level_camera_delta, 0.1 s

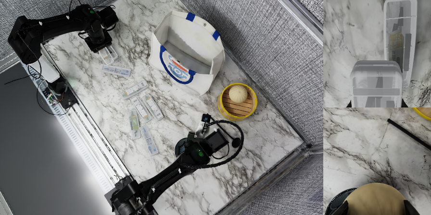R 152 1043 150, 13 90 41, 97 -3 -24, 53. L -271 1082 566, -2 100 -2, 84 3 54, 42. Camera 1167, 0 97 26, 100 0 0

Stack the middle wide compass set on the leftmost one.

R474504478500499502496 L500500536502496497495
